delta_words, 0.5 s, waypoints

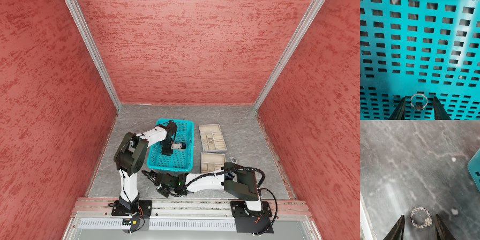R -106 860 235, -52 81 25, 44 0 90, 42. L -68 864 436, 8 100 0, 2 0 -100, 37. Camera 880, 0 77 63, 100 0 0

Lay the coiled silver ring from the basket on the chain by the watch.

R right 2 down 1 tipright 1 close 1 L left 2 down 14 near 3 tipnear 2 tipleft 1 close 12
